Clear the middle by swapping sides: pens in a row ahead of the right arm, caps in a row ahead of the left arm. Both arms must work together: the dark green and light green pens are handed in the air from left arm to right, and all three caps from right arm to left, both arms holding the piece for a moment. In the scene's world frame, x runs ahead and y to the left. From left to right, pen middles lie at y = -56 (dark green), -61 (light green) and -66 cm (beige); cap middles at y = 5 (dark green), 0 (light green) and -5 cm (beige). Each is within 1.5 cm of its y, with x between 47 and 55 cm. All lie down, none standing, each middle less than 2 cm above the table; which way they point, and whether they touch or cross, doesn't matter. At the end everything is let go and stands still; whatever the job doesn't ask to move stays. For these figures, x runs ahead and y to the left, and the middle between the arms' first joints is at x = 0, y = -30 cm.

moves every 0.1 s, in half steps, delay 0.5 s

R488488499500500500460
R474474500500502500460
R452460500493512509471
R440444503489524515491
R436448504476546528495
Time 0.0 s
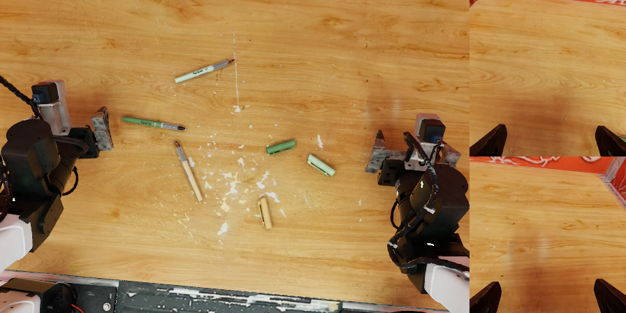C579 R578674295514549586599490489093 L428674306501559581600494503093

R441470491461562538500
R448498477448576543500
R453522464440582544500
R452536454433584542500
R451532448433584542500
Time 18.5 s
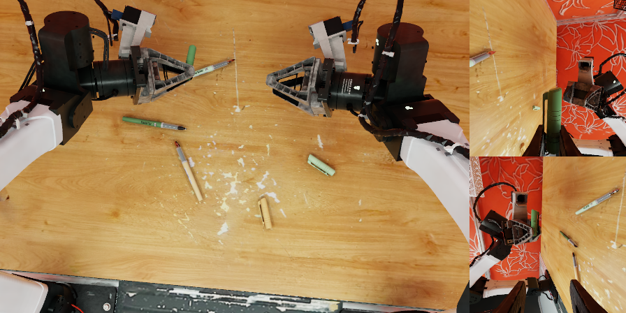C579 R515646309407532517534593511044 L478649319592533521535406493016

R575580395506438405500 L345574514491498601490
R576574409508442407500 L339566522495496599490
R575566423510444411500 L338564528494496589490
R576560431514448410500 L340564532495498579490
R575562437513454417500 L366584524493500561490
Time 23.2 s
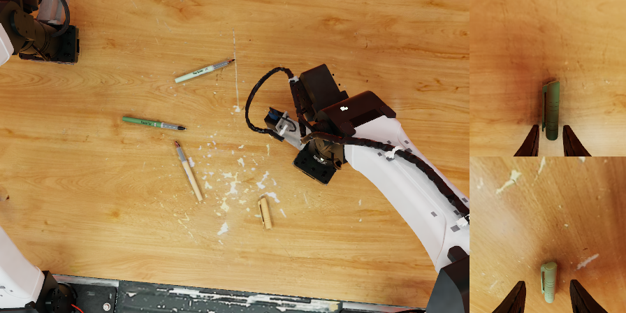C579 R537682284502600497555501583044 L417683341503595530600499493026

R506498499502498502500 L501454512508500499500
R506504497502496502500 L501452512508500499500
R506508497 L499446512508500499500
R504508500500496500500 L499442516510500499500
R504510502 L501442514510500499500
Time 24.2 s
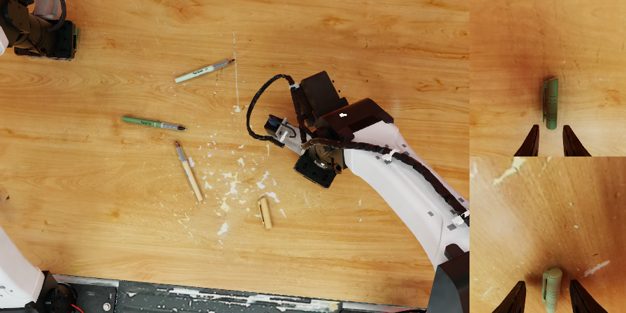C579 R538685283502600498552501585044 L417680341503596528600499493026

R508530495 L501434512512500499500
R500500500500500500500 L500500500500500500500
L500500500
R502498500
hold
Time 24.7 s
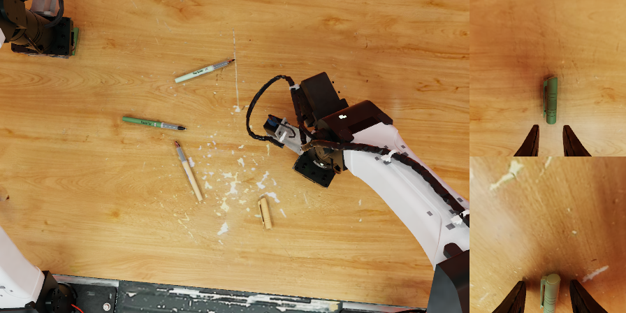C579 R538686284501600499551500586044 L417677341503596528600499493026

L500496504
L500496504
R504500502500502500460 L500478504502500500536
R502500500500502500460 L502458504502500500536
R502500500500500500476 L516434497502500498520
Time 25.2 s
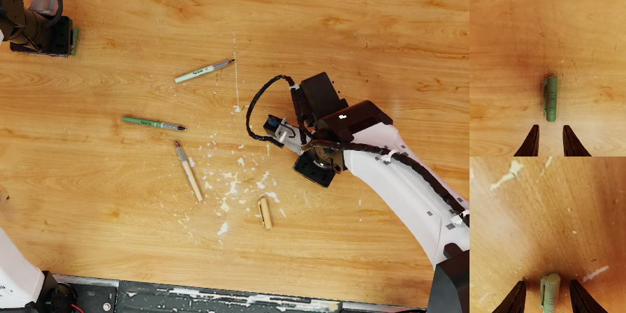C579 R538686284501600499551500586044 L417677341503596527600499493026

R502500498500500500485 L529414491504500496500
R502498500500500500485 L550416475503500488500
R502494500500500500485 L571416464502500482500
R502474500 L589418458504500472500
R502454500 L594432451501500464500
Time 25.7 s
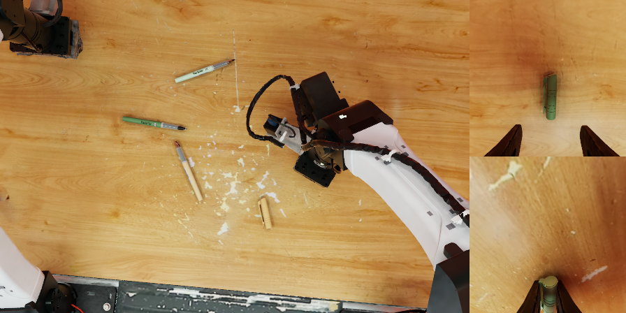C579 R538686284501600500551500586016 L417676340503596526600499493061

R500434502498502502490 L596448445496500454500
R498418504499504506490 L596454445493500448500
R492416505493512517490 L600452447495502440500
R488418501486520527490 L604446449496502434500
R480426506478534544490 L608440450498504430500
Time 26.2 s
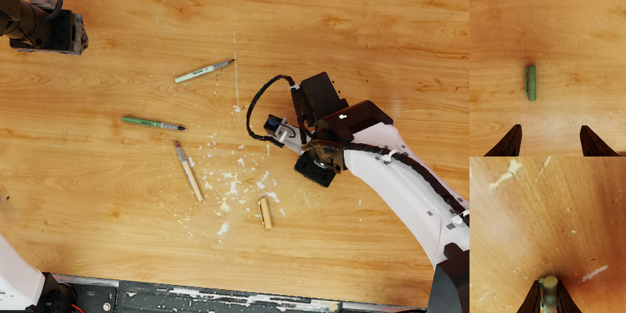C579 R538685284501600499551500586016 L425666336510596526599492491061

R469432509471544557490 L611436458500504428500
R455442514466550567490 L611434460499504426500
R443454517461552576490 L611434460499504424500
R434466520457554580490 L611430458499506422500
R430468526455556582490 L609426460501506422500
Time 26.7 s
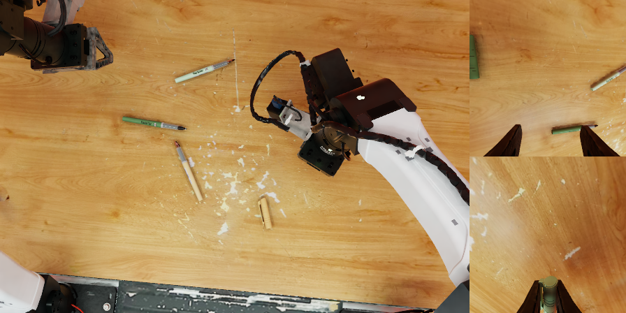C579 R537671288491600498557506582016 L441663325541589519591459494061

R425462535459556584490 L609422462501506422500
R424454549463556586490 L607418462503506423500
R424452553466558587490 L605416463504506427500
R428456553464556590490 L601414465506506433500
R431454554464556590490 L600412469507506441500
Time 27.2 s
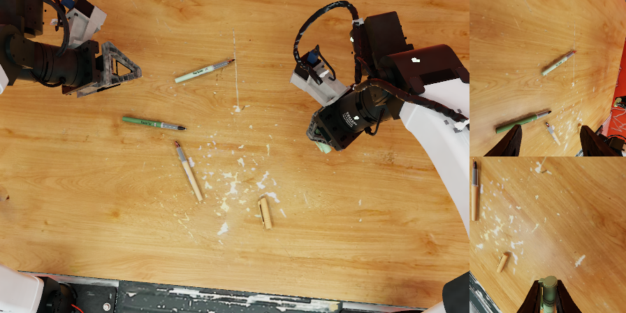C579 R532663293455589492570540559016 L455660317570570515571430498061

R431434562472556589490 L596410471509506447500
R432414566483550582490 L596414477512506455500
R428394567495542575490 L597418481513506461500
R421392555501530562490 L589426490513506469500
R417400541505520552490 L580438499512502477500
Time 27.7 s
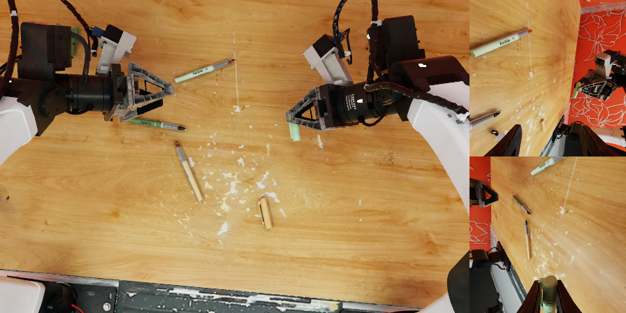C579 R521662300417556501556582513016 L474656306591539512539408504061

R430408528509512537490 L559458509511498485500
R450426525512506525490 L545476512507498491500
R476452518511506515490 L527480512505498493500
R487468515509504509490 L519476510507498493500
R493476511510502505490 L513472509509500493500
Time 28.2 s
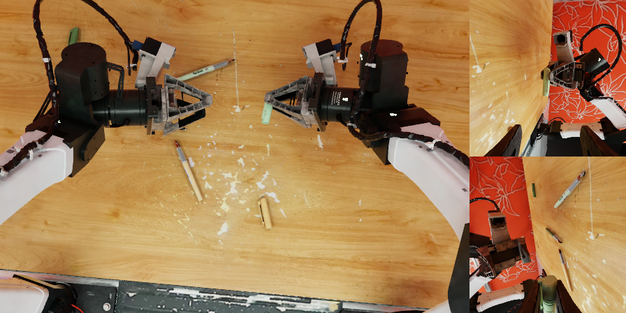C579 R512660307407532519530595489016 L490650301597522510522403502061

R493480507510500505490 L513470507509502493500
R493482507510500505490 L512472505509502493500
R492480505510500505490 L512474505510502495500
R492482505510498505490 L512474505510502495500
R492484505510498503490 L512474503510504495500
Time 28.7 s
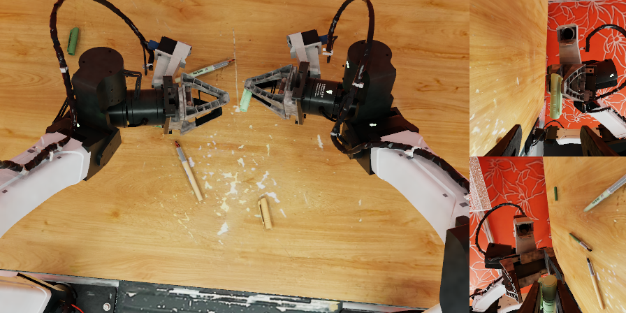C579 R504652310405521523519598488016 L496649302597520511520402503061

R492484505510498503490 L512474503510504495500
R492484503510498503490 L512474503510504495500
R492484503510498503490 L512474503510504495500
R492484503510498503490 L512474503510504495500
R492484505510498503490 L512474503510504495500
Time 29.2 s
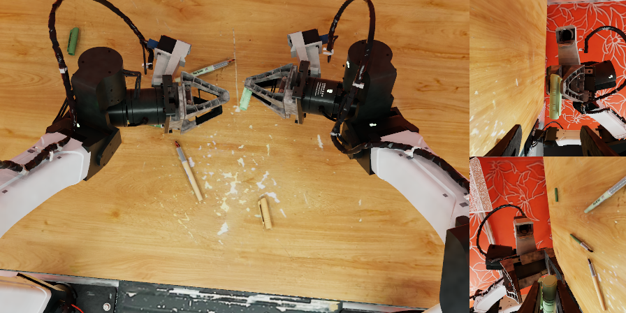C579 R504651310405521524518598488016 L496649302597520512520402502061

R492484505510498503490 L512476503508504495500
R494484505510498503490 L508482501508502495500
R494484505510498503490 L504488500504502496500
R494484505510498503490 L502494498
R494484505510498503490 L502496498
R494484505510498503490
R494486505508500503490
R496490502506500503490
R498494502
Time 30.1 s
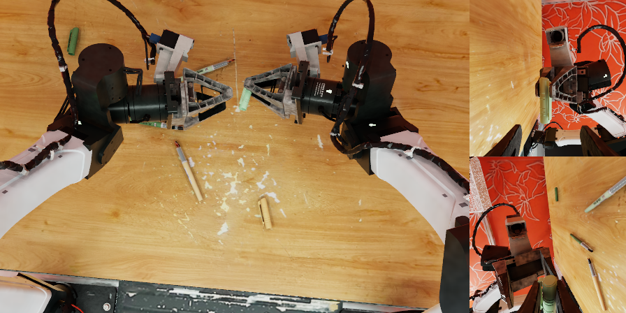C579 R504651310405521524518598488016 L497646303598518512518402499061

hold
hold
hold
hold
hold
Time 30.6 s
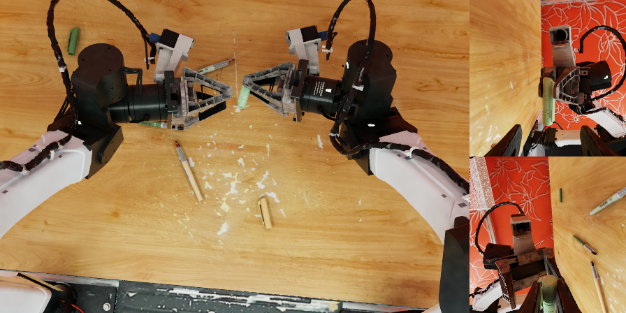C579 R504649310405518524517598493016 L497646303598517512518402498061

R500504500
R500504500
R500504500 L518508502500500502493
R500506500 L537512507500500502493
R500504500 L543512510500498500486
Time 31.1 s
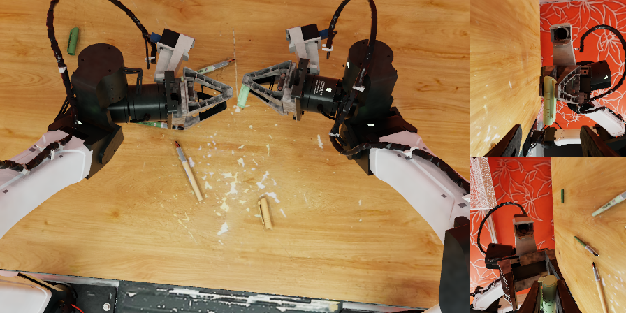C579 R503649311405517525516598494016 L497646303598517511517401498061

R500504500 L538504519502496500486
R500504500 L518492522506492499486
R500506500 L508486521506492499486
R500504500 L502486518506492499486
R500504500 L499488516504494500486
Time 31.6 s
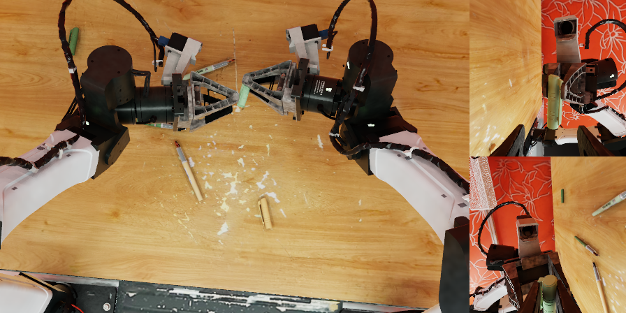C579 R503649311405517525516598493016 L502649301598518507518402500051

R500504500 L499490514504494500486
L499494514502494500486
L497496512500494502488
L497498512500494502490
L497498512500494502491
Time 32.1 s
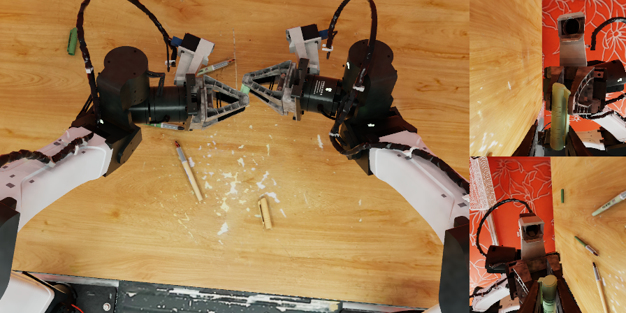C579 R503649311405518525516598493016 L504649302598517508517402499026

L497498512500494502494
L497498512500494502490
L497498512500494502490
L497498512500494502490
L497498510500494502490
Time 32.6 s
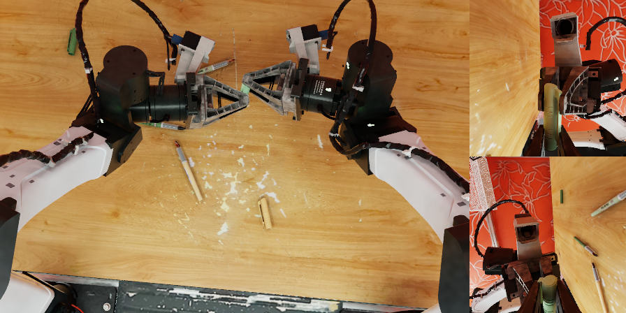C579 R503649311405518525516598493016 L505648302598516508517401498014

L497498510
L499498508
L499498508
L497498508
L497498508
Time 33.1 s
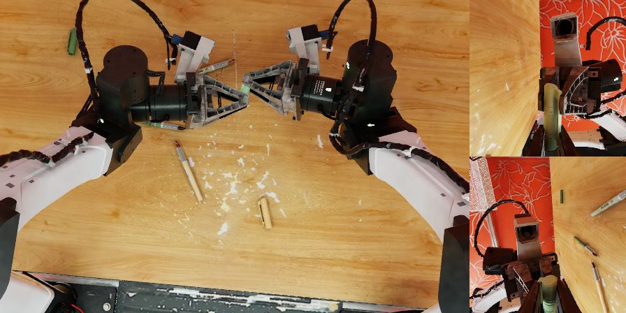C579 R504649311405518525516598492016 L505648302598517508517401498014

L497498508
L497498508
L497498508
L499498508
L499498508
L499498508
R502500496500498500530 L497498508
R504500496500498500530 L495500508
R525496488500498498524 L471500513
R549496486 L451498508
R565500466499502488500 L414502522503504508490
R574498449500502480500 L390506524506508520490
R552504429502494458500 L378510529512510541490
R533522415501486440500 L374514529513512559490
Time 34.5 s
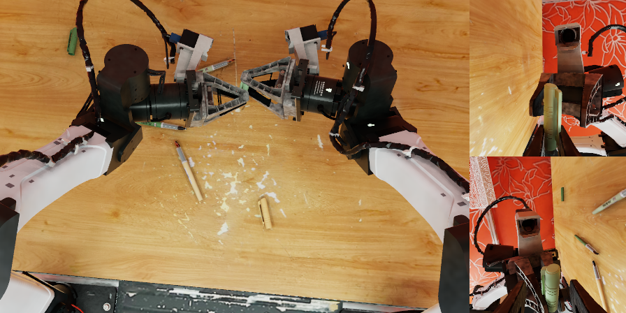C579 R503649310404517523516598493044 L504649304598518512519402499014

R518546404495482420500 L374532523511514575490
R513560400494480408500 L369556518506510588490
R519568394493480398500 L363582514498506595490
R529568393492482392500 L359600515493504597490
R539564396494482390500 L355596521491500599490
